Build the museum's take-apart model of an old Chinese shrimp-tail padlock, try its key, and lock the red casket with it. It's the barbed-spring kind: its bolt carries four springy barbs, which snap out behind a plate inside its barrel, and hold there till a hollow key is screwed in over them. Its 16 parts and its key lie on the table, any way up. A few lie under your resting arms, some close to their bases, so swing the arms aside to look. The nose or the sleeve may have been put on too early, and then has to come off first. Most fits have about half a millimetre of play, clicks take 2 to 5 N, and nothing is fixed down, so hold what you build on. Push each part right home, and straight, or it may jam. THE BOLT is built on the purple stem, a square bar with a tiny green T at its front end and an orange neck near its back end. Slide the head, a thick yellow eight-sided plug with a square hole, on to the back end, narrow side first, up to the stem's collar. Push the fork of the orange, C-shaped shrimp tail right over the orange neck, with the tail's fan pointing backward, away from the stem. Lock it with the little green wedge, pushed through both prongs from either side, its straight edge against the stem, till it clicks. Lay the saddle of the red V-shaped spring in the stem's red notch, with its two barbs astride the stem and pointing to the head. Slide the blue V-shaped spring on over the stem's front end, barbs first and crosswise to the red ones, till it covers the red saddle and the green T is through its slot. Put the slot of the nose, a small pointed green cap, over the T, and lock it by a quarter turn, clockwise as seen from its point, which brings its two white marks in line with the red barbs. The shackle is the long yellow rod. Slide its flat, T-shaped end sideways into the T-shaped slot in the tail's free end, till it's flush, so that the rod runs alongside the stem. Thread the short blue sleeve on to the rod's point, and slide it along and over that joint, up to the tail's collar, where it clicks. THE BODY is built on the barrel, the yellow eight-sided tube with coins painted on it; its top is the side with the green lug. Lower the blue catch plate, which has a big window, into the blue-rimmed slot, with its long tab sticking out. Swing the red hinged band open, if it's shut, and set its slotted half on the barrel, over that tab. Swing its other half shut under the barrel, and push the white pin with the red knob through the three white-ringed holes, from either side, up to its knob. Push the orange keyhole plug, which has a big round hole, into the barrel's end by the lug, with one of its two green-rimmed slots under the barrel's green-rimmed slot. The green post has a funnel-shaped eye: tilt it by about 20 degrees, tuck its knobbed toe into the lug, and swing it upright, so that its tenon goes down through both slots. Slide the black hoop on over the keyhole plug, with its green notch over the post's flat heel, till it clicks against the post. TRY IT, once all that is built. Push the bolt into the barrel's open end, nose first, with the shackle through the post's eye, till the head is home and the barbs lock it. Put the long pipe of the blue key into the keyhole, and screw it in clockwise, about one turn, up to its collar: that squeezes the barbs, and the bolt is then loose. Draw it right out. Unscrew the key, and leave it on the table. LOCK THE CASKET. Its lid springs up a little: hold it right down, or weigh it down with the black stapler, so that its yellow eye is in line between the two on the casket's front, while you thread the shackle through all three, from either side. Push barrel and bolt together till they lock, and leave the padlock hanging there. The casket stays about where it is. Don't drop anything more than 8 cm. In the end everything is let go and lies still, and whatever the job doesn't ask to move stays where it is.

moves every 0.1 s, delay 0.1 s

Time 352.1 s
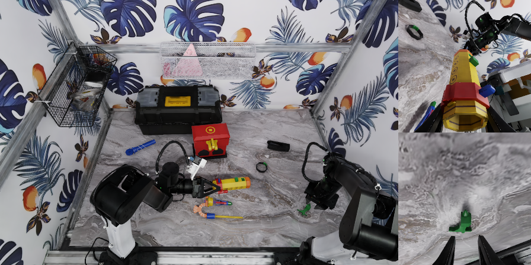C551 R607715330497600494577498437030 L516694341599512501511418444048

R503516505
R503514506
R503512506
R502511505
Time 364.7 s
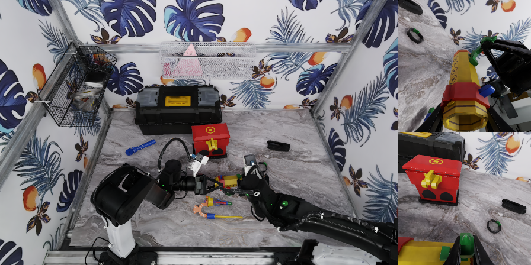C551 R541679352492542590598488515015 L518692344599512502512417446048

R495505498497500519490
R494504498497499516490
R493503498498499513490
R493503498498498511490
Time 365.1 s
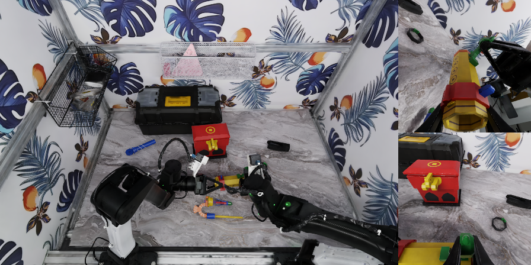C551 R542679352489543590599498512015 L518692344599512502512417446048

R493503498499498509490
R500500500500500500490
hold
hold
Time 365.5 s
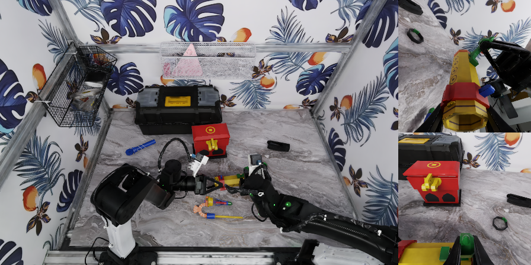C551 R542679352489542590599500512015 L518692344599512503512417446048

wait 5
R500501500499500502490
R500502500499500504490
R501502499499501507490
R501503499498501508490
R501503499498501508490
R501505499498501506490
R500505498498501505490 L500502499
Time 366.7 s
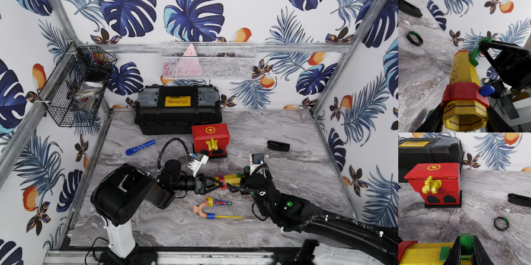C551 R542679353488542590599503511015 L518691344599511503511418444048

R500505498499500504490 L500502499
R500505498499500504490 L500502499
R500505498499500504490 L500502499
R500500500500500500490 L500502499
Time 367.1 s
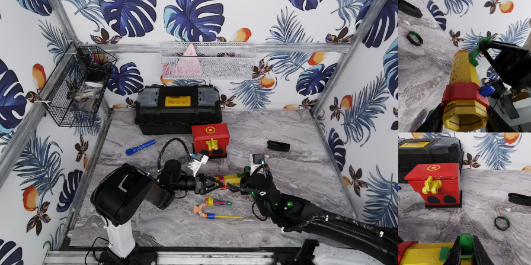C551 R542679353488542590599505511015 L518691344599511503511418444048

R500500500500500500490 L500502500
hold
L500502500
L500502499
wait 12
R500500500500500499514
R500500500500500499512
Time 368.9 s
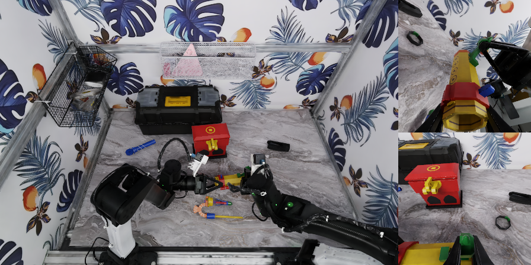C551 R542679353488542590599507510015 L518692344599511503511418445048

R500499500500500499511
R501498501 L499501501
R502498501 L498501502
R502498501 L498501502
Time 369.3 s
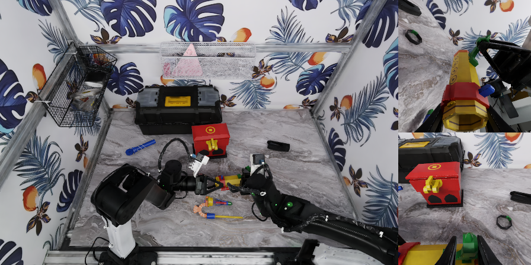C551 R542679352487543590599507511026 L518692343599512502511417445048

R501498500 L499500502
R501498500
R501498501
R502499501
R502500500
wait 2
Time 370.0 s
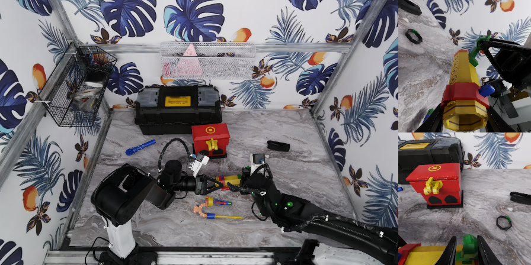C551 R542679353487542590599507511026 L518692343599512502511417445048

hold
hold
hold
hold
R508502480496500495536
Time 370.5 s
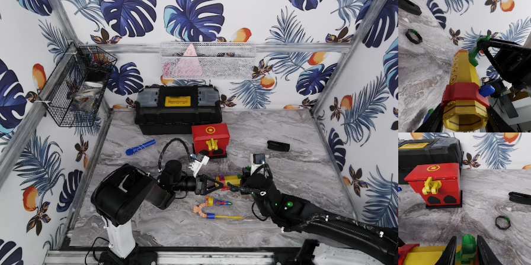C551 R542679353488542590599506510026 L518692343599512502511417445048

R516504460491499489536
R511494471483498483519
R505485493476498479500
R505487520467501477500
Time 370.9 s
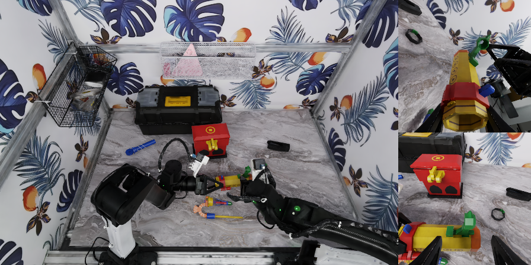C551 R543674346489549586599499514062 L518692343599512502511417445048

R508501527459501476500
R517520529452501479500
R520525527450501485500
R525542526449502492500
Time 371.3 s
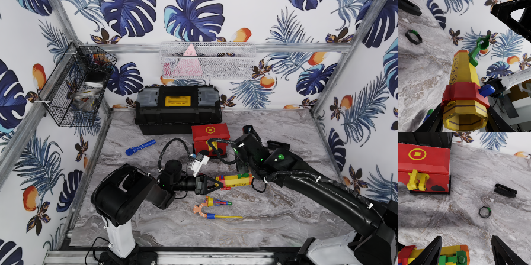C551 R544668362507575565598484508062 L518692344599512502511417445048

R527555524450503497500
R531568515451504502500
R530571509454505506500
R529571501457507511500
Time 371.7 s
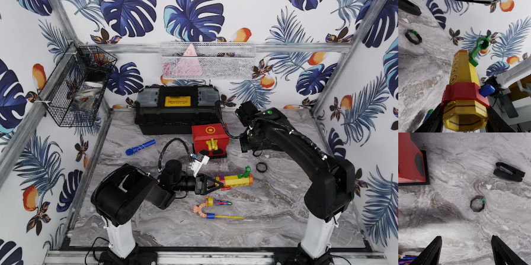C551 R554683378514595527599484505062 L518692343599512502511417445048

R529569497460508513500
R530565495465510514500
R532562496470511513500
R518539491479507510500 L494492491503501503490
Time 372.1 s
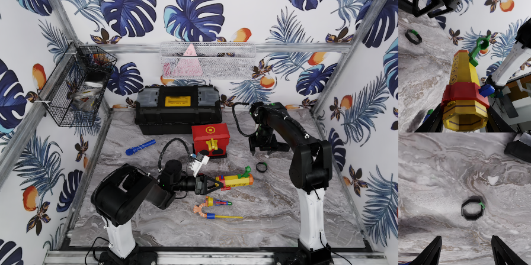C551 R567706384506599491600493496062 L518692343599512502511417445048

R504519488486503507500 L489483483506502507490
R494502485491500506500 L481464470512503507490
R489497487494499505500 L474456460516504506490
R491500486493499504500 L468463449517504506490
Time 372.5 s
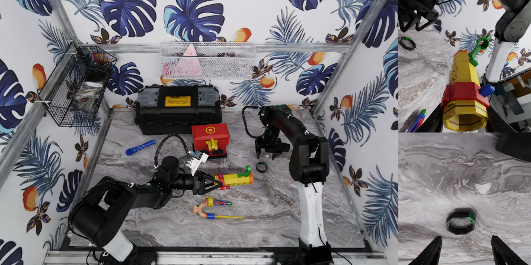C551 R573713385501598482600497491062 L515679339599512502511425435048

R492500486493499503500 L465474444516504507490
R493501488494499502500 L465489443513503508490
R496501492496500502500 L466498445512503508490
R498502495 L470505452510502506490
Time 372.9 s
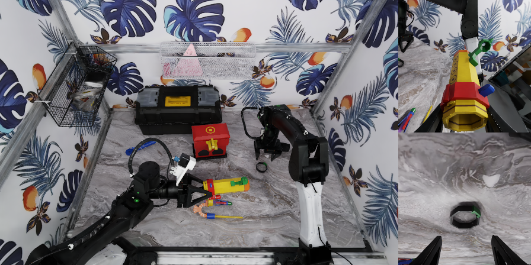C551 R571713382499598478600500492062 L505660322600510502507445416048

R501502498 L474507459510501504490
R502503499 L485514476504501504490
R502502499 L493518490498500505490
R502503499 L499520500494500505490
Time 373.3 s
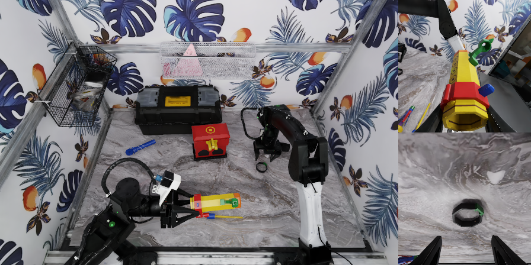C551 R570712382497597477600501492062 L496655309600507502505461408048

R502502499 L500519503494499505490
R502502499 L500515503496499503490
R501502500 L501514503496499503490
L501511503497499502490
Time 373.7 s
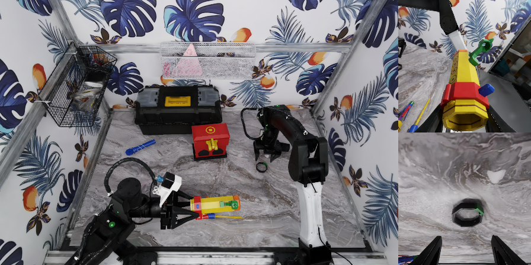C551 R570713381498597477600501492062 L496658309599510501506458409048

L500506502
L500502501
hold
hold
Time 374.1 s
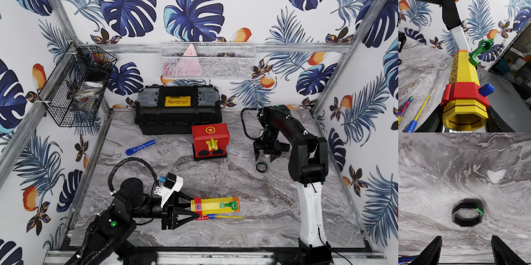C551 R570713381498597476600501492062 L496660309599512501506456411048

hold
hold
hold
hold
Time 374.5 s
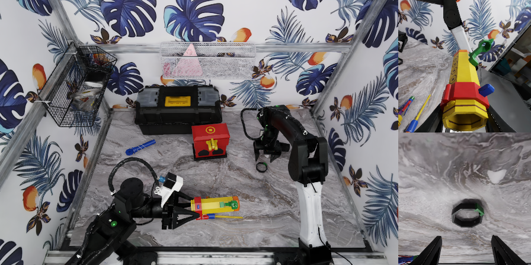C551 R570713381498597476600500492062 L496661310599512502507456411048

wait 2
R500506499
R500513498499500499500
R500517497498500499500
R500516499
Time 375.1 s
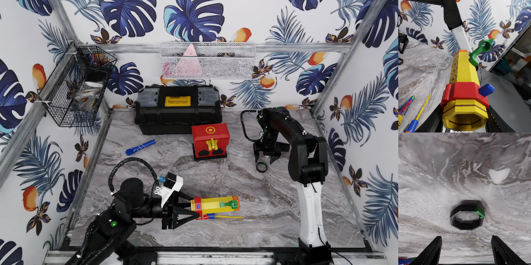C551 R570716380498597475600500492062 L496661310599512502507456411048

R500513499499501500500
R500511499
R499509500
R499508499
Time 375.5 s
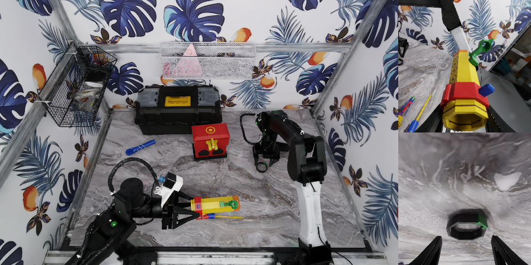C551 R570720379498596473600500492062 L497660310599512502507456410048

R499508500
R499507500
R499508500
R499505500
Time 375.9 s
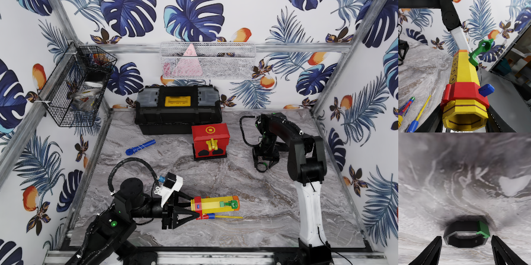C551 R571723378498596473600500492062 L497660310599512502507456410048

R499502502
R499499502
hold
hold
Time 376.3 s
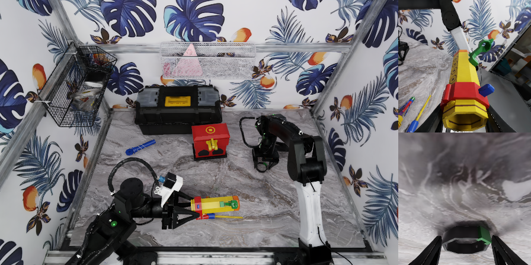C551 R571724379498596473600500492062 L497660310599512502507456410048

hold
hold
hold
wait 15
R500499501501500500460
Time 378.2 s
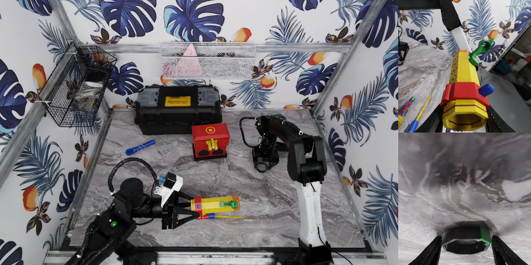C551 R571724378498596473600499491062 L497660310599512502507456410048

R500499501501500500460
R500499501501500500460
R500499501500500500460
R500499501500500500460
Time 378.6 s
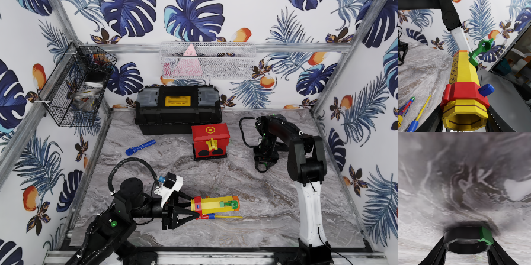C551 R570724378498596473600500491048 L497660310599512502507456410048

hold
hold
hold
hold
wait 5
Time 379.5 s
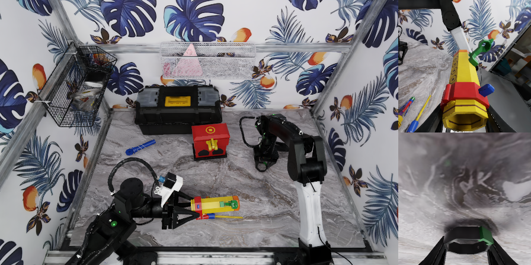C551 R570724379497596474600500491048 L497660310599512502507456410048

hold
hold
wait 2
R495482503503496504490
R490463506505492508490
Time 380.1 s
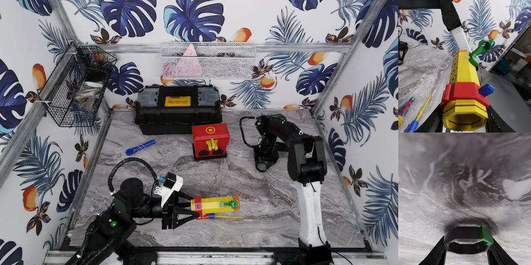C551 R570724379497596473600500491048 L497660310599512502507456410048

R477446507515482515490
R466434507524474522490
R458433498530468526490
R455439496533464527490
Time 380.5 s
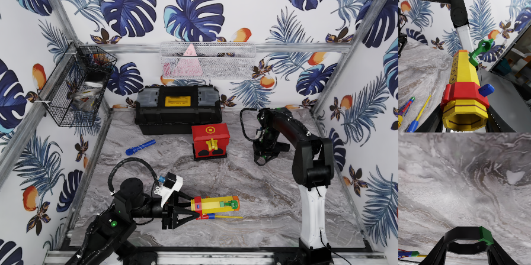C551 R565708380489598486599512506048 L497660310599512502507456410048

R456449492534463525490
R457454492535462524490
R459454488537461522490
R460452486539461521490
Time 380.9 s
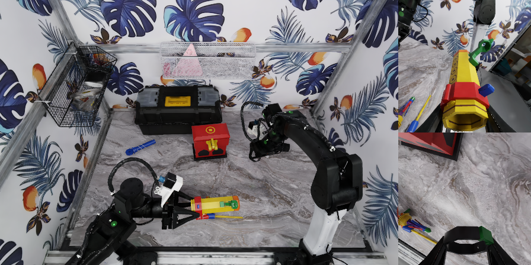C551 R554691373468595508587525543048 L497660310599512502507456410048

R461451482541461520490
R463451479543461519490
R466454475544461518490
R468455472545462517490
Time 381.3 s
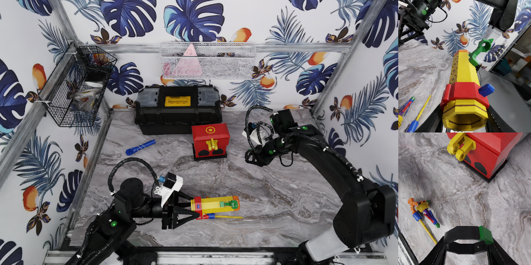C551 R546677363448581525562516577049 L497660310599512502507456410048

R470458468546463516490
R472459465547463515490
R475462461549464514490
R477464459550465513490
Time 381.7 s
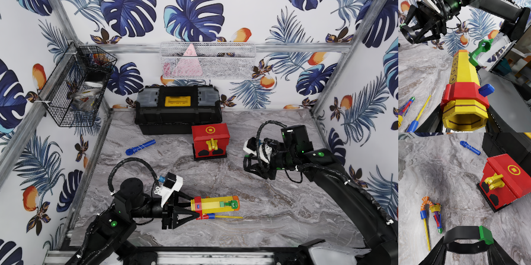C551 R539667350429562533532488594049 L497660310599512502507456410048

R480469456551466512490
R483471454551468512490
R486477453551469512490
R489480452551471512490
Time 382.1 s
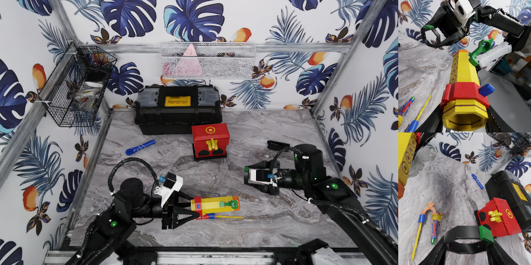C551 R535660335414540531508449586048 L497660310599512502507456410048

R491485457548475510490
R493487462545478509490
R488492467536482508490
R482500472526485506490
